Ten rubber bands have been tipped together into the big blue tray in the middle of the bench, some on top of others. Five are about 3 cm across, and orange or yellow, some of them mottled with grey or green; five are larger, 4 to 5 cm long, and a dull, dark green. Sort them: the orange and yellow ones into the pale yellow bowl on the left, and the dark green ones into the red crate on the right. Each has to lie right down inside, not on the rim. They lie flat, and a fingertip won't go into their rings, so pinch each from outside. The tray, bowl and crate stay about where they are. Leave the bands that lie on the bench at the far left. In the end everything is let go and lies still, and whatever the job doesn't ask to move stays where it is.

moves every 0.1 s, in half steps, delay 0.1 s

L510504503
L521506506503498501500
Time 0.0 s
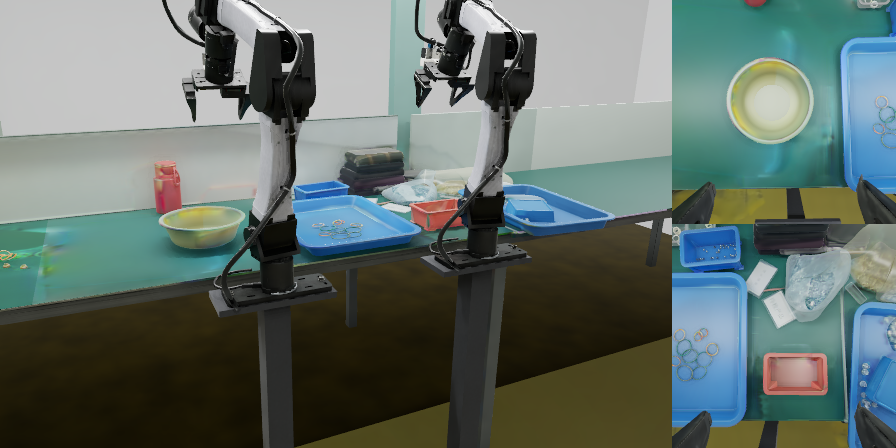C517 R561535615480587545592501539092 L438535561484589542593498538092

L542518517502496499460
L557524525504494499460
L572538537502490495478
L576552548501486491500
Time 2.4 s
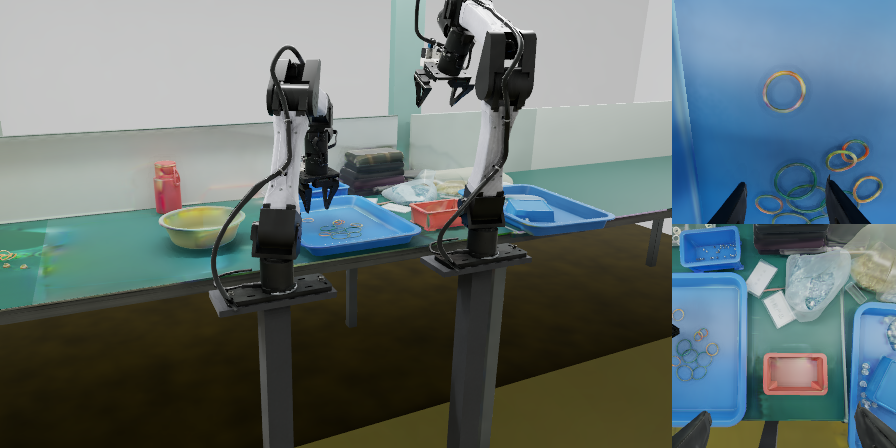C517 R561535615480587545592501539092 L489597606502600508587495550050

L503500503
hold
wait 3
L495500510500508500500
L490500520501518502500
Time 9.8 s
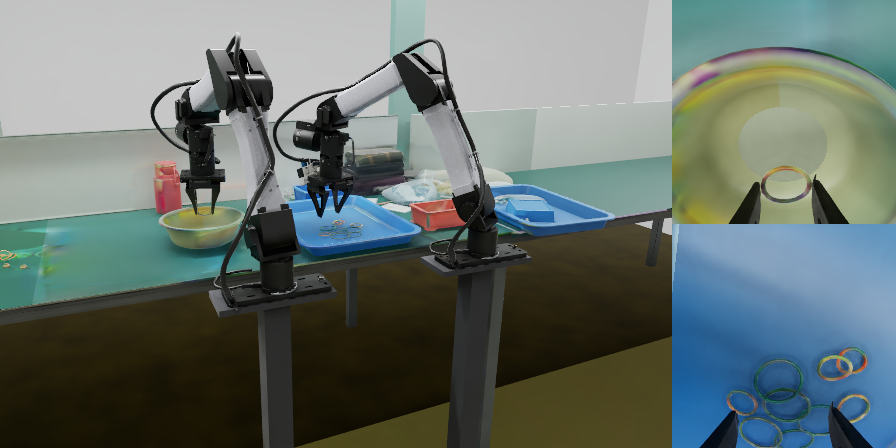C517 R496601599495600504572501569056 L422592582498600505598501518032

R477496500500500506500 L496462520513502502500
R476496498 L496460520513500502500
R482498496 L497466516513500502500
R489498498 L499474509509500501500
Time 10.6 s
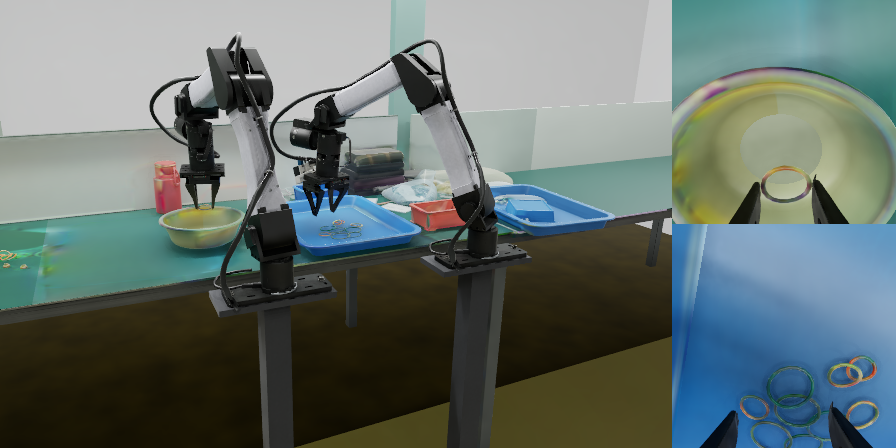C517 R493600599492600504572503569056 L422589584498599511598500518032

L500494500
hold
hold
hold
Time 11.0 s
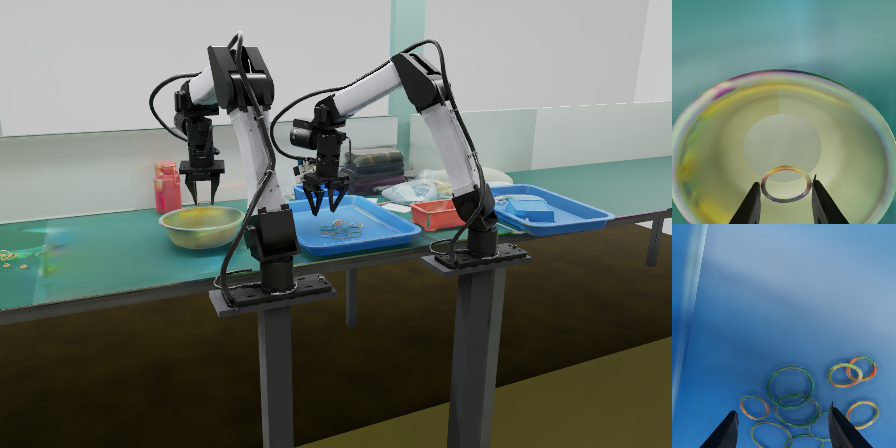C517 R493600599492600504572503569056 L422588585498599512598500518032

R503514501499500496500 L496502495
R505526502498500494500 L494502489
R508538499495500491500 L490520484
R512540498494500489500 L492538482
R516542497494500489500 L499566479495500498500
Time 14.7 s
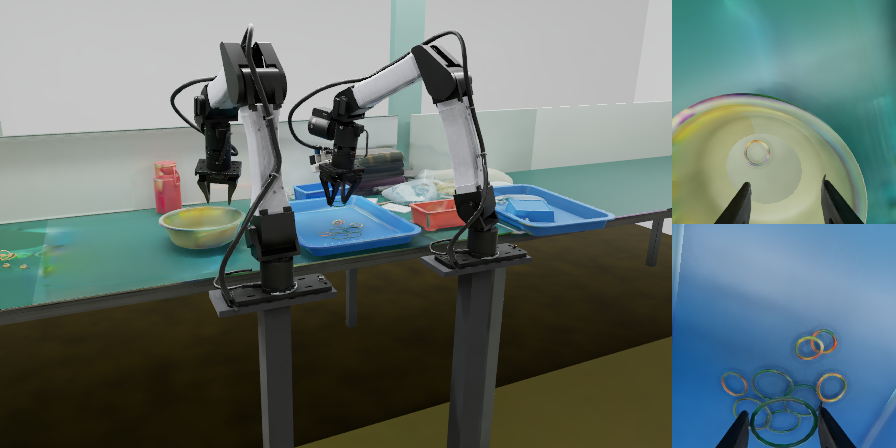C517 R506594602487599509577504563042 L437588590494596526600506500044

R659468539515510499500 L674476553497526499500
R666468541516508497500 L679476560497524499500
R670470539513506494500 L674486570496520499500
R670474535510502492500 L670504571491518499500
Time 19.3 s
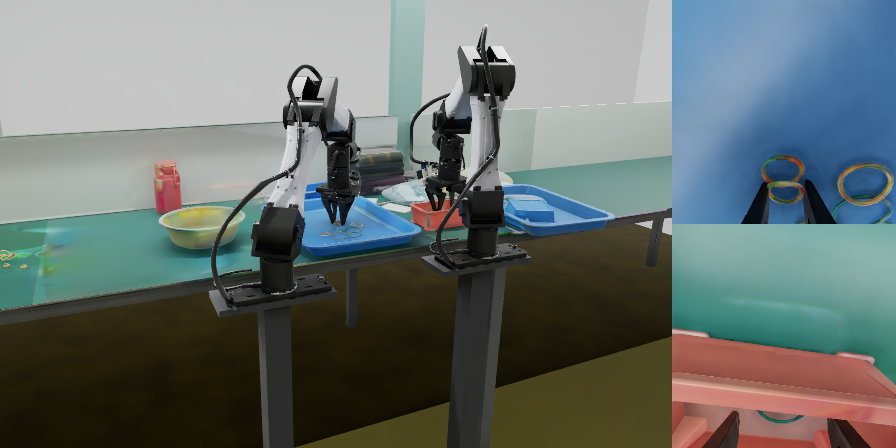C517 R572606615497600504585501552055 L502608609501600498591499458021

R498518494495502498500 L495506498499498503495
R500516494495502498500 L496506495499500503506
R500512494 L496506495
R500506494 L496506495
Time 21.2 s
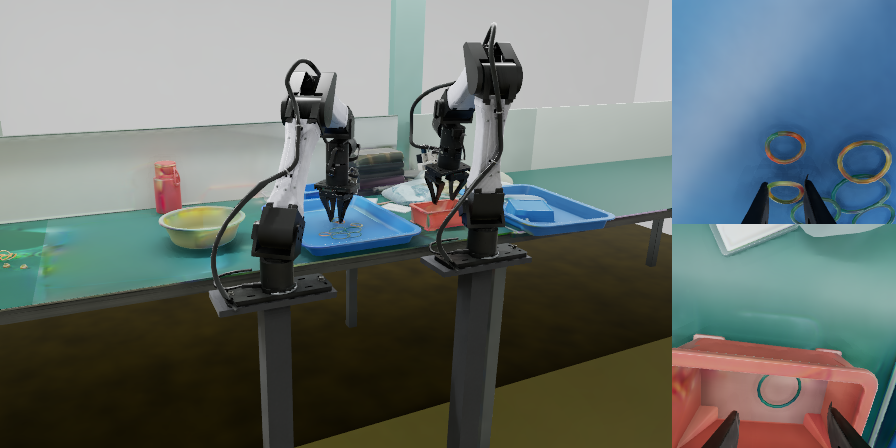C517 R569594617495597523584492553055 L499601607500600504591501459021

R403464463514482510500 L406372490539474491500
R380484446503482509500 L373416469528470495500
R365490438499482511500 L358442455520470497500
R355490429495484510500 L347454447515472499500
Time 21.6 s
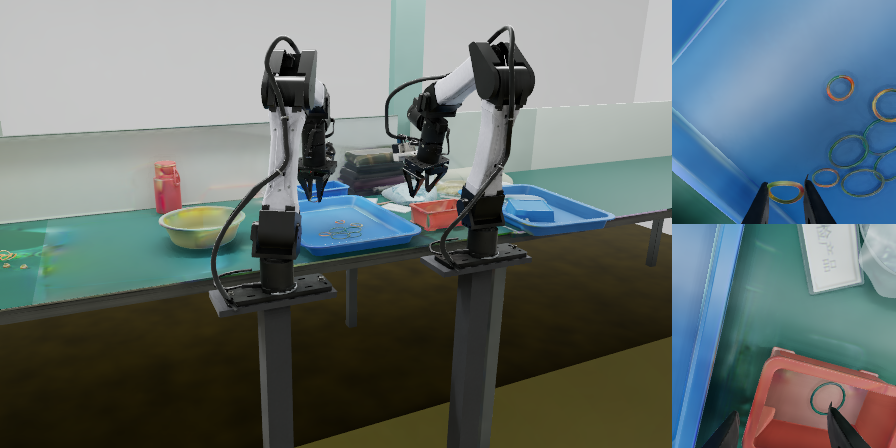C517 R548591609486596525574493567055 L480590601500599515597504475021

R352492426492488509500 L340452445515476501500
R353500430488490502500 L340452447515480501500
R353504436486492496500 L343452448515482501500
R365514445487496492500 L352460451512486498500
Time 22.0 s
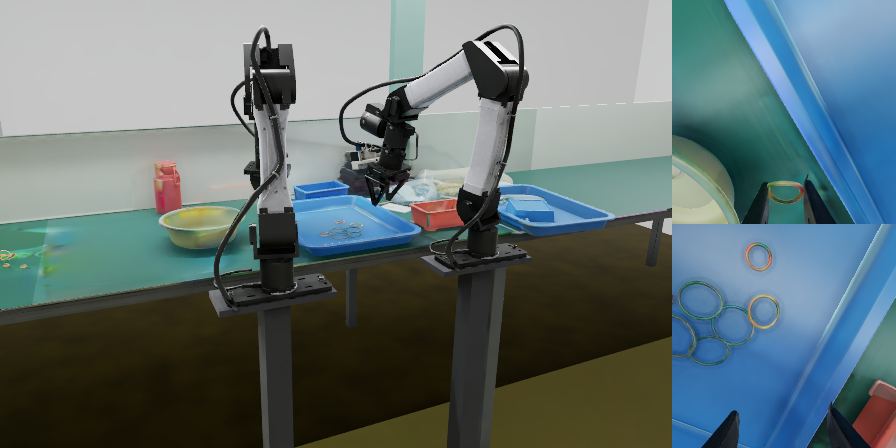C517 R523594594484598515562498578055 L452590588496599513600505493021

R378522451490498489500 L361468452508490497500
R402528461491500486500 L384474457507496496500
R420530470493500486500 L400478468506500494500
R449520488497504491500 L428480488506506494500
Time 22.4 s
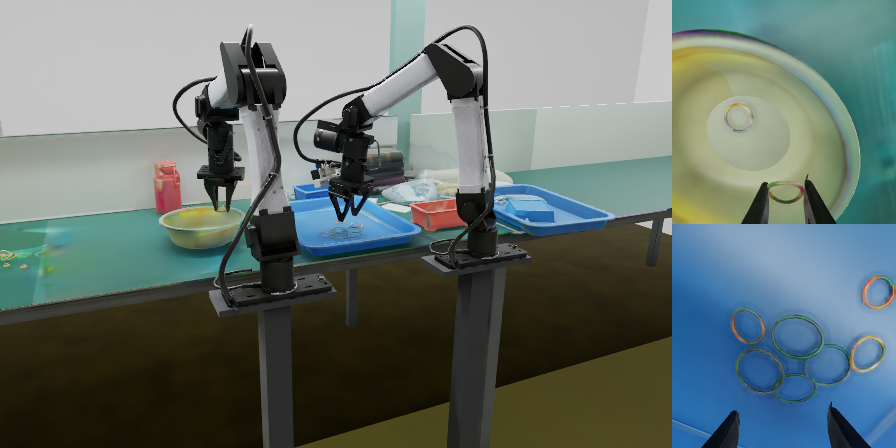C517 R505601585493600507558498582055 L430590577497600508600503503021

R470510498498504494500 L447480505507508496500
R485496505 L470472519513508500500
R486488509 L483466525515506501500
R486486509 L489464525515504501500
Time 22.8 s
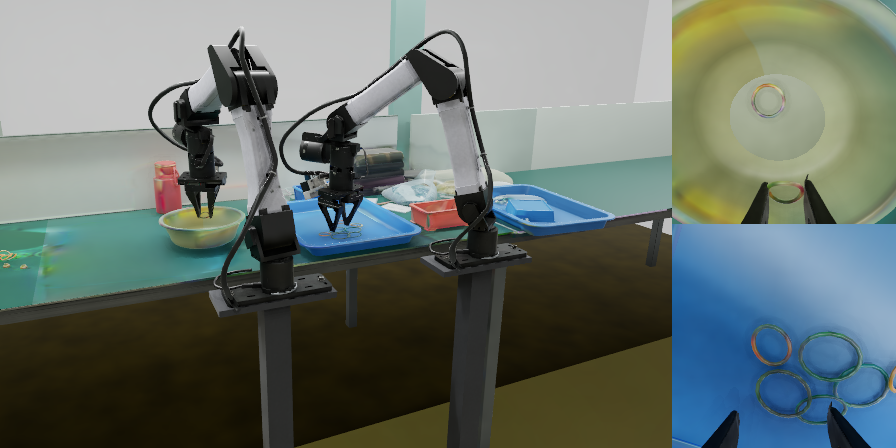C517 R503604583497600505559498581055 L424592574499600505600500501021

R488486508 L489464525515502501500
R488486508 L490464527515500501500
R490486508 L489464525515500501500
R490490508 L492470520513500502500
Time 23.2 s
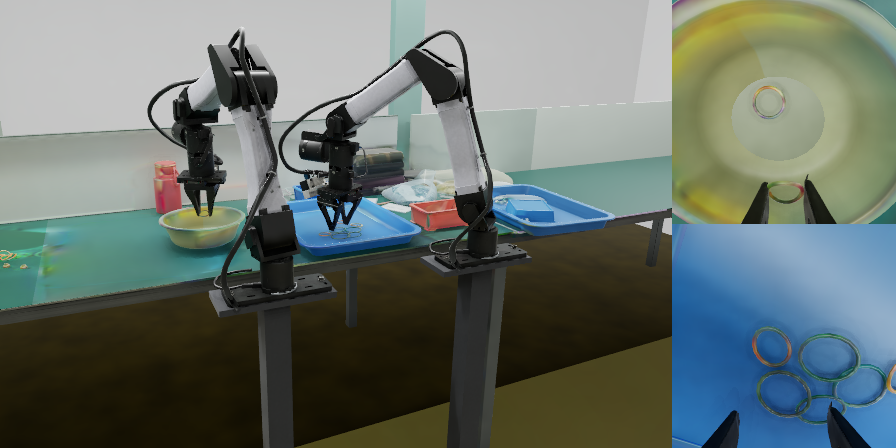C517 R502603584496600505559498581055 L423590576500600508600500500021

R497496503 L496480512509500501500
L498484507506500500500
L498486505
L499490503
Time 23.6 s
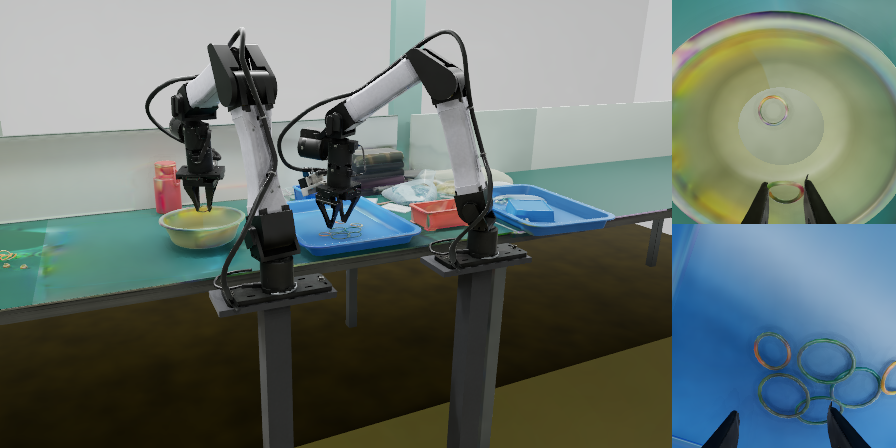C517 R502603584496600506559498581055 L423589577500599511600500500021

L500492500
L500492500
L500492500
L500496500
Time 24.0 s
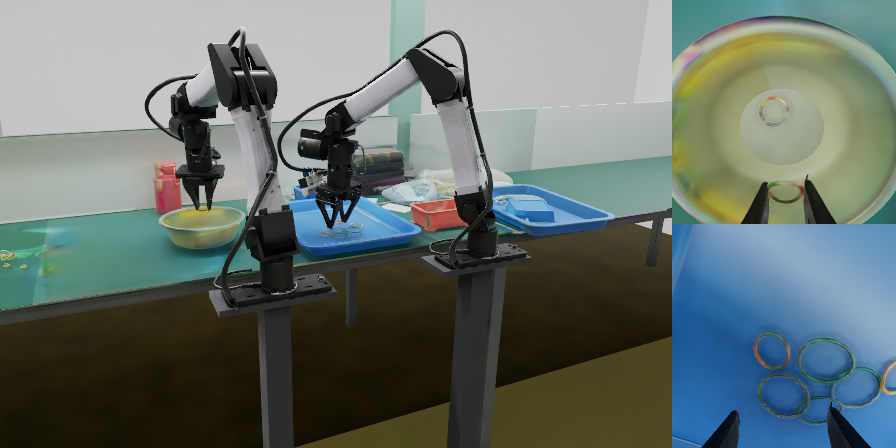C517 R502603584496600506559498581055 L423588577500599511600500500021

hold
hold
hold
R500502500500486500495 L501504497
R500506500498470501495 L503508497
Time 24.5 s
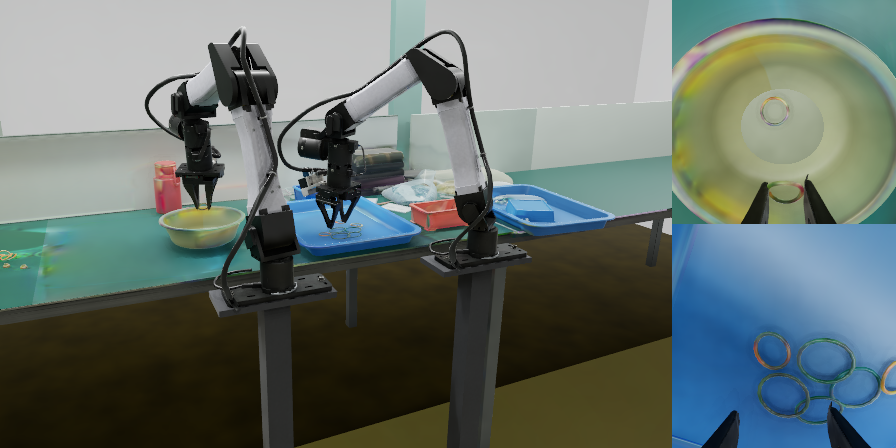C517 R502603584496600506559498581053 L423588577500599512600500500021

R501512497496456499500 L504524494
R505518496493448498500 L504542492
R507520496493462498500 L509568484493500498500
R504518494493474498500 L516586478490500495500
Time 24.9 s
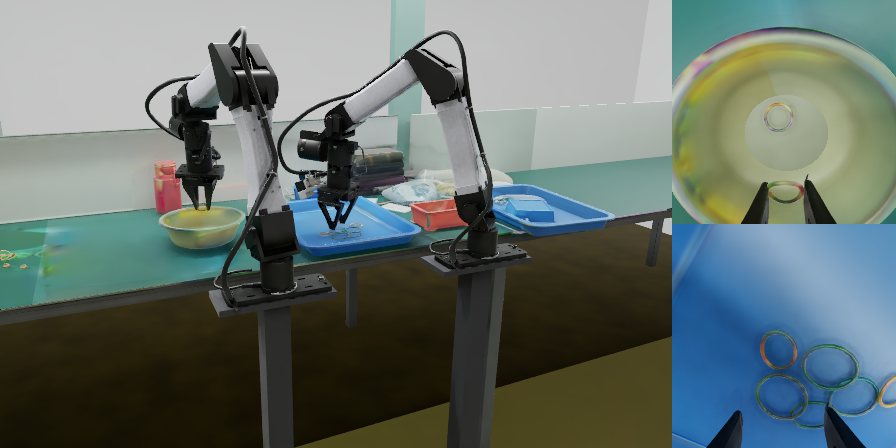C517 R502604584497600505541497591051 L422591578498599514600502500021

R507522496493486498500 L515590476487500494500
R509526495490492497500 L517592475487500492500
R509528495490496497500 L515582476487500492500
R511528494490496497500 L517574475485500493500
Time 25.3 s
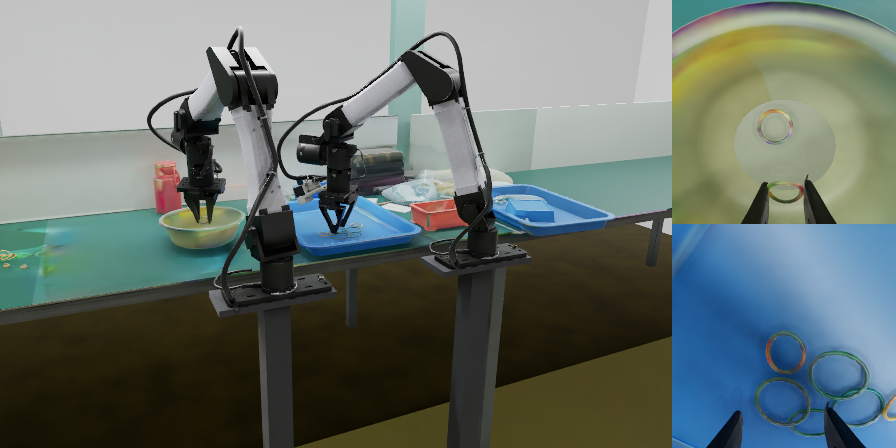C517 R503607584500600503537497593051 L423599577498599515600502500021

R511526494492498496500 L514558478487500492500
R511526494492498496500 L513548481487500494500
R509522497492498496500 L513544481487500494500
R508518497493498498500 L511544482487500494500
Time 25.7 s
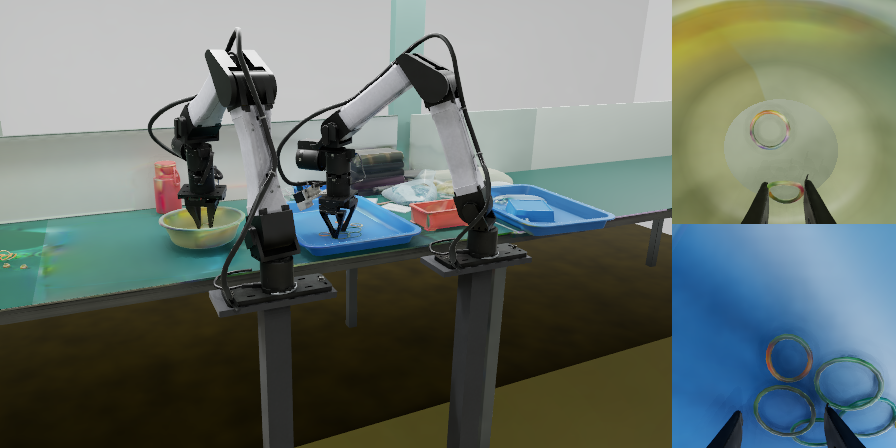C517 R503609583502600502537498593051 L423600577498599514600502500021

R506510498494498502500 L509544484487500494514
R506506498494498502500 L508544487487500494513
R506506498494498502495 L508534487490500495507
R504506499494498502495 L507524489493500498500
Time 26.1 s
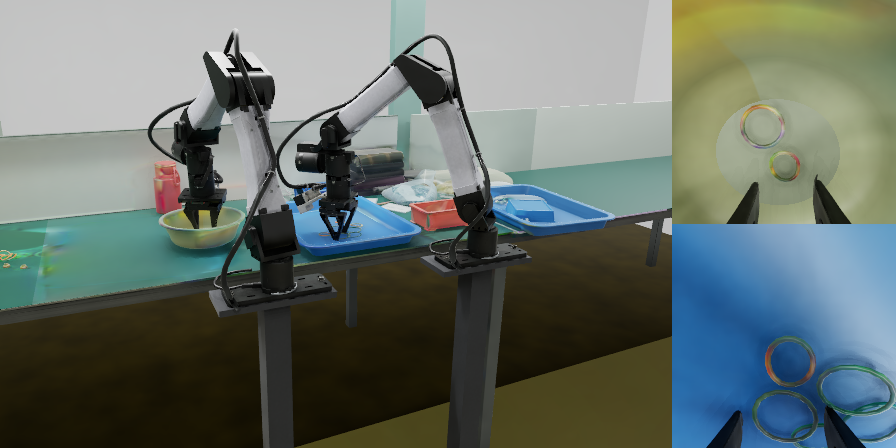C517 R504610583503600501536498593048 L424603576500599512600500500033

R506506498494500502491 L505522490493500498500
R506506498496500501491 L505522490493500498500
R507506496498500501491 L505522490493500498500
R507506496497500499491 L505520490495500498500
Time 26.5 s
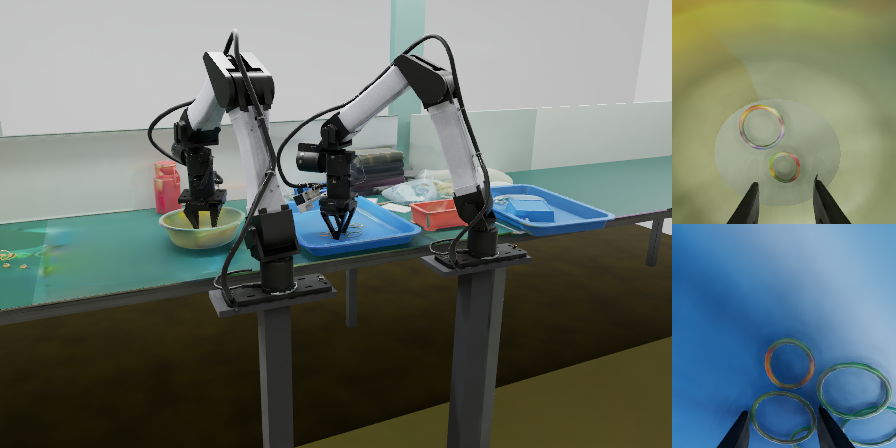C517 R503610583501600500536500593041 L424604576500599511600500500033

R507506496499500498495 L504516492
R507504496499500498495 L503508497
R507504496499500498495
R507506496499500498506
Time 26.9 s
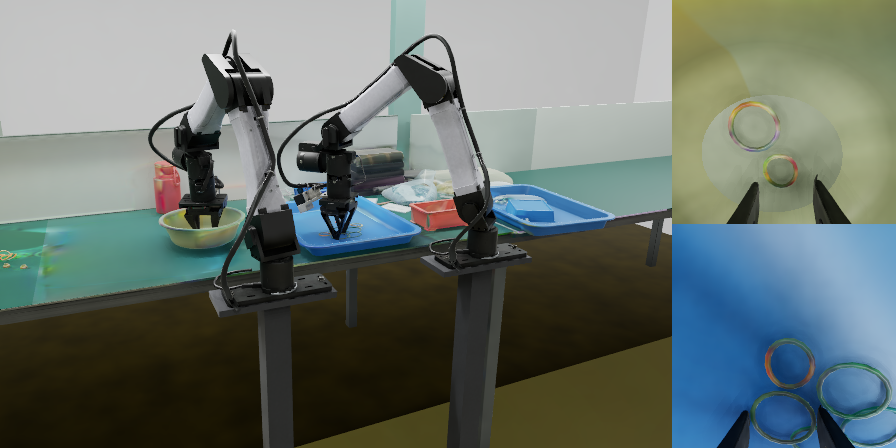C517 R503610583501600500536500593041 L424606575501600509600499500033

R507504496
R502490499501500502500 L498484505503500503500
R498474501503500508500 L496468508508500506500
R491442505508502518500 L492436513517500511500
R484410510513504527500 L489404518527500516500
R489388518518510534500 L505380528532498521500
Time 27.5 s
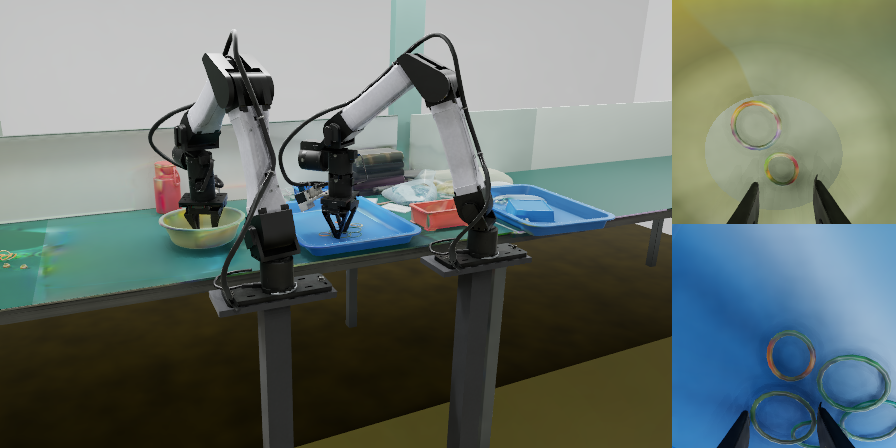C517 R503606583497600501536500593041 L423602576498599513600502500033

R502384525519518536500 L524376534534498518500
R534414531515526526500 L560406541526496508509
R555442536510532518500 L588434546517494501509
R579468541505536509500 L617460551510492492505
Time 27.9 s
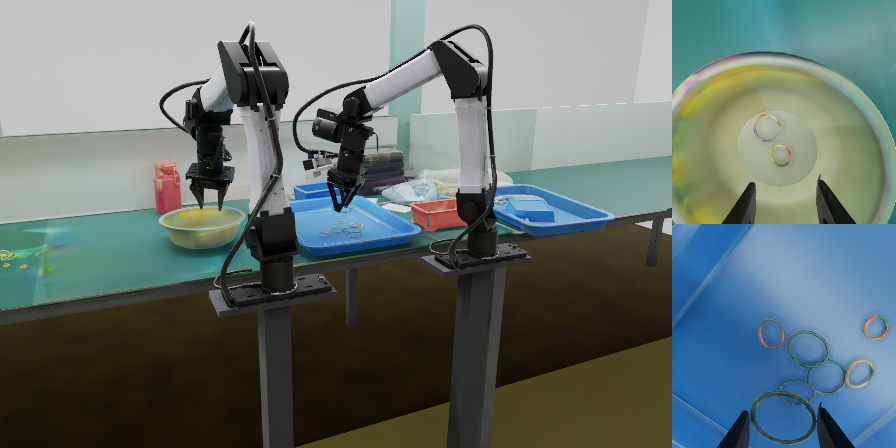C517 R507592588482598510544499590041 L431588583492596526600509499042

R594480546504538505500 L631470557504488488500
R606482551505540502500 L644470563504486486500
R613480552504540501500 L648468574504482486500
R619482552504540499500 L650480582497480486500
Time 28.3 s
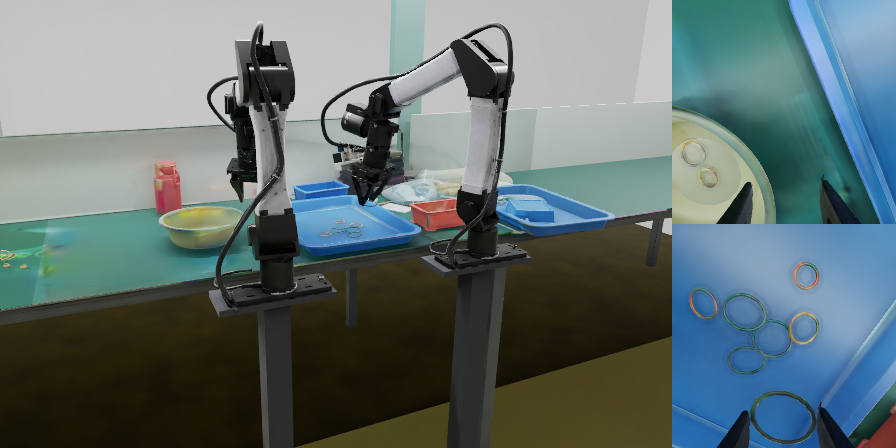C517 R524591596484598514563499577041 L456587592499597525600502497042

R625484550502536495500 L652492579493480486500
R622486547500532494500 L647506577490478489500
R619488544497528492500 L642512574487478492500
R609494541494522494500 L627522569486480496500
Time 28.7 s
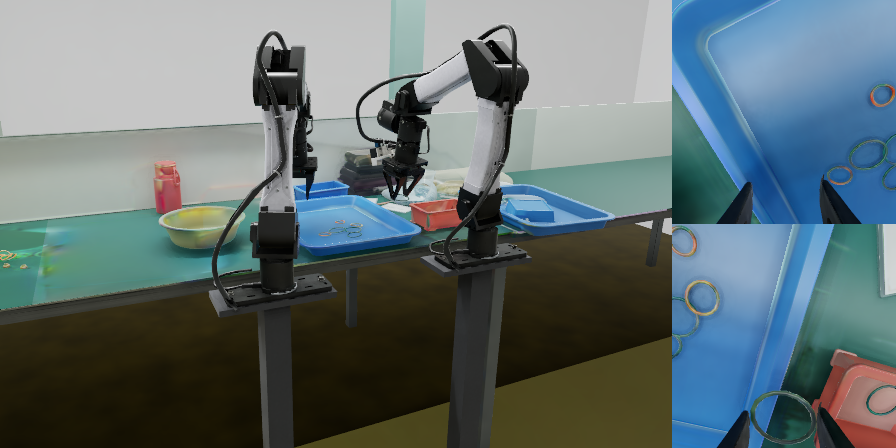C517 R545591606491598516580498560041 L483590604504599515600496500042

R601496537491518492500 L615530564487482498500
R581500534490512495500 L591534549487484500500
R567500536490508495500 L574534543490486501500
R544494531495502498500 L544522529494488502500
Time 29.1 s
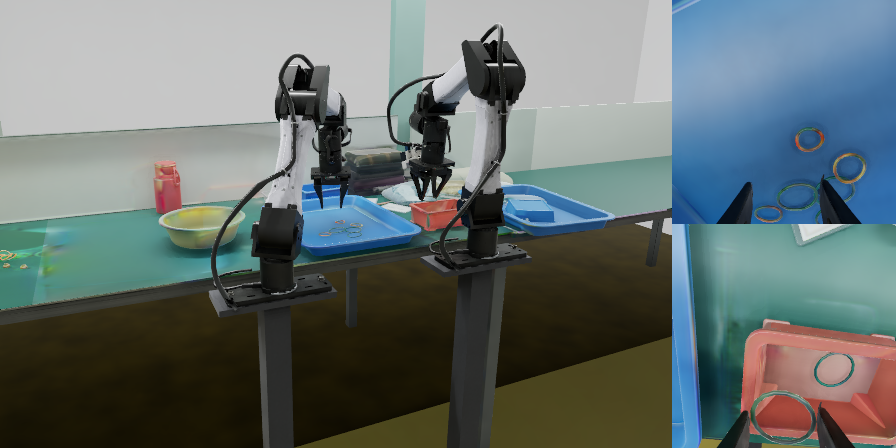C517 R562594610497600508587499550041 L500599611503600504600497505042

R531490528497498499500 L524512519499490503500
R513486519 L508496512503492501500
R502482518 L505486513504494501500
R496482514 L504484511
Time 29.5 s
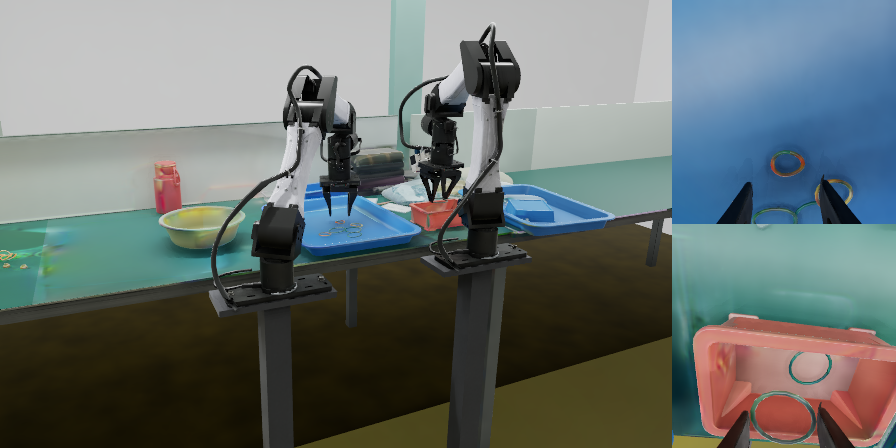C517 R566595611498600505586500550041 L503603612502600502600498508042

R496482514 L504484511
R498482513 L503486509
R498482513 L503486509
R498486511 L503488508
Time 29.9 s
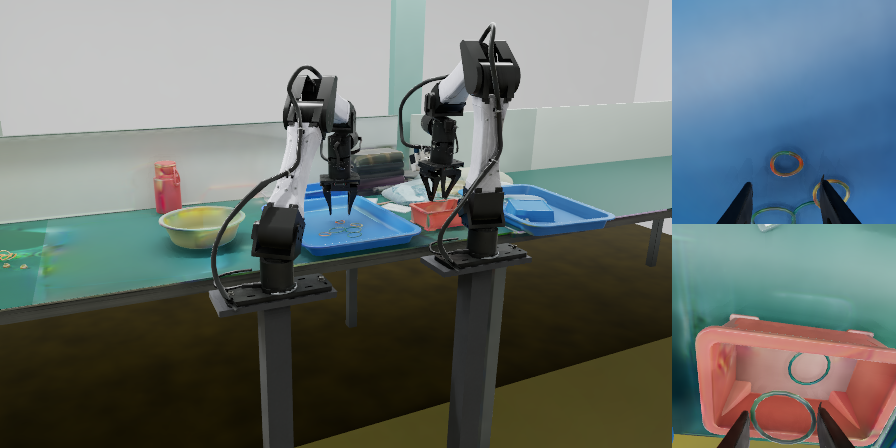C517 R566594612497600506586499551041 L503601613502600503600497509042

R500492506 L503494503
R501496502
hold
hold
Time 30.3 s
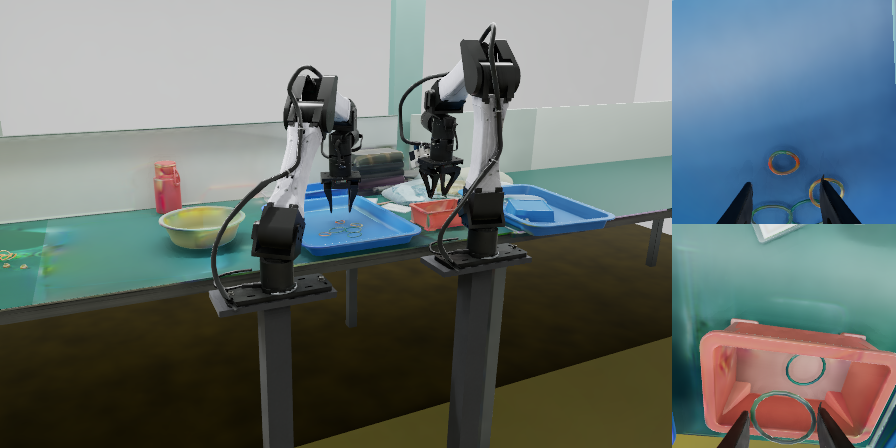C517 R566593613497600506586499551041 L504601614502600504600498509042

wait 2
R502514495 L499512498496500501500
R502528489498502501500 L499524496494500502500
R504550482 L498536494492500503500
R504568475491502499500 L497542492491500503500
R506572473489500499500 L497536492491500503500
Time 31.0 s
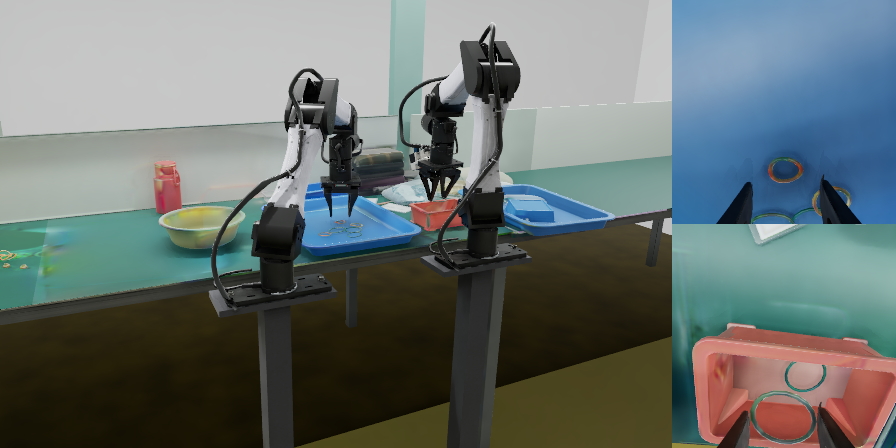C517 R566597613497600507586499551041 L503605613501600500600499509042

R506568473489500499500 L497528492492500503500
R504552475491500499500 L499514498
R504540480493500498500 L500508500
R503526484 L500508500
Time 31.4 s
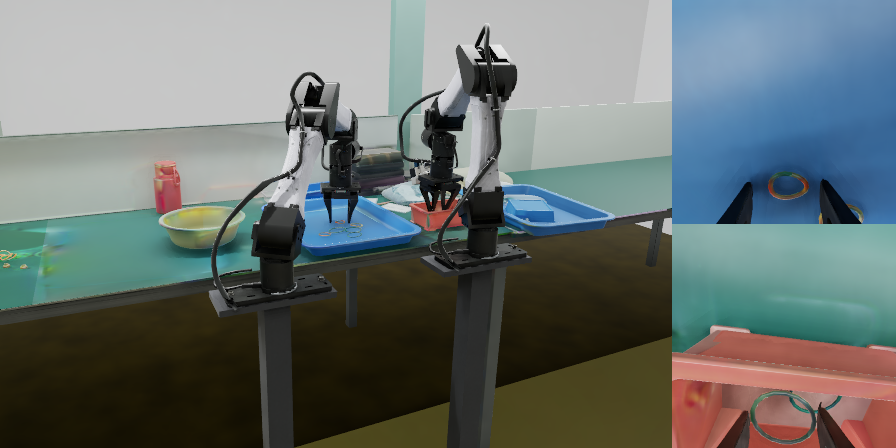C517 R566605611497600504586500551041 L503607613500600498600500509042

R501520485 L500508500
R502516487 L502508499500500500495
R502516487 L500508500500500500495
R501516491497500499514 L499508496498500501491
